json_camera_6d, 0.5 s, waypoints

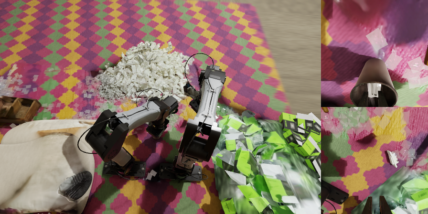R 178 22 843, -2 52 86, 80 -50 32, 11. L -15 129 909, -3 53 85, 57 -69 45, 14. Camera 907, 2 -51 -86
{"right": {"position": [0.178, 0.022, 0.843], "rotation": [-0.596, -0.695, 0.403, 0.803, -0.501, 0.323], "gripper": 0.011}, "left": {"position": [-0.015, 0.129, 0.909], "rotation": [-0.820, -0.498, 0.283, 0.572, -0.685, 0.451], "gripper": 0.014}}

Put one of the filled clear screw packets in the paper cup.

{"right": {"position": [0.178, 0.022, 0.843], "rotation": [-0.596, -0.695, 0.403, 0.803, -0.501, 0.324], "gripper": 0.011}, "left": {"position": [-0.012, 0.127, 0.909], "rotation": [-0.819, -0.499, 0.284, 0.573, -0.686, 0.448], "gripper": 0.026}}
